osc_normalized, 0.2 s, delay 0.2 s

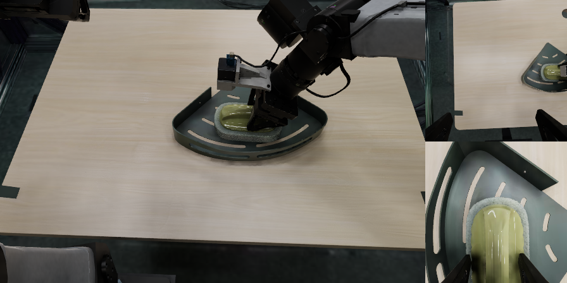R 329 83 45, -1 46 -89, 100 -4 -3, 55. L 278 353 308, 48 1 -88, -2 -100 -2, 95. Camera -47 131 555, 52 4 -85, 5 -100 -2

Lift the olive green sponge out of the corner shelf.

[0.000, 0.000, 0.000, 0.003, -0.003, 0.000, -0.15, 0.000, 0.000, 0.000, 0.000, 0.000, 0.000, -1.00]
